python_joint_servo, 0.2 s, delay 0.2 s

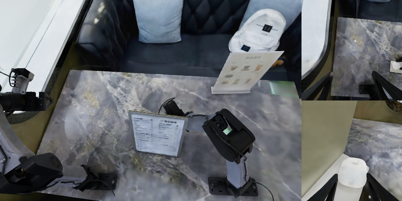R joints 40 119 58 2 -61 -57, 213 63 26, -36 84 -40, 92 40 2, 67. L joints 41 90 110 -88 19 37, 276 479 293, 46 -3 -89, 0 -100 3, 92. Camera 5 -5 847, 44 7 -89, 3 -100 -6
right.servo_j([0.690, 2.075, 1.019, 0.043, -1.065, -0.987])
right.gripper.move(0.067)
left.servo_j([0.712, 1.578, 1.914, -1.542, 0.336, 0.643])
left.gripper.move(0.092)

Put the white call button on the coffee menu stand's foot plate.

right.servo_j([0.689, 2.087, 0.993, 0.063, -1.057, -0.974])
right.gripper.move(0.056)
